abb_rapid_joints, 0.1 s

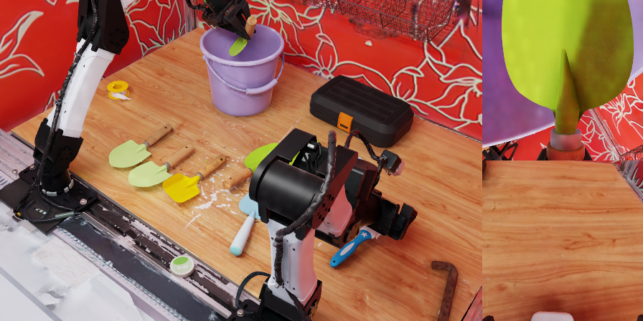R joints 5 83 17 39 16 -1, 351 -318 69, 88 -19 -44, -15 -98 13, 92. L joints -6 129 136 -72 32 -94, 499 166 226, 33 -57 -75, 91 -3 42, 20. Camera -440 -563 856, 59 47 -66, 63 -78 1
T_ROB_R: MoveAbsJ [4.8,83.2,16.8,38.8,15.6,-0.7], vmax, fine, tool0;
T_ROB_R: g_MoveTo 91.8;
T_ROB_L: MoveAbsJ [-6.0,128.8,136.2,-71.8,32.4,-93.7], vmax, fine, tool0;
T_ROB_L: g_MoveTo 20.4;

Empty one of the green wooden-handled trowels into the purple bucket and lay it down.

T_ROB_L: MoveAbsJ [-4.7,130.4,139.1,-69.4,39.0,-100.5], vmax, fine, tool0;
T_ROB_L: g_MoveTo 8.7;
